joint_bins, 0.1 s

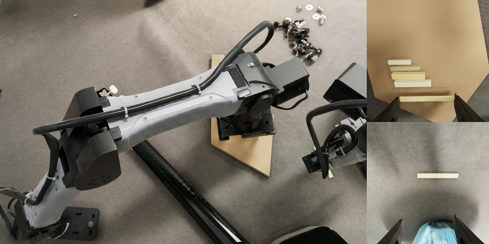R joints 47 86 55 -61 0 -65, 161 -227 78, -1 -1 -100, 92 38 -2, 62. L joints -63 140 122 -73 1 -71, 215 -18 38, 0 1 -100, 15 -99 -1, 66. Camera 8 -6 706, 32 17 -93, 7 -98 -16

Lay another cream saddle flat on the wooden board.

128 128 128 128 128 128 173 128 128 128 128 128 128 166
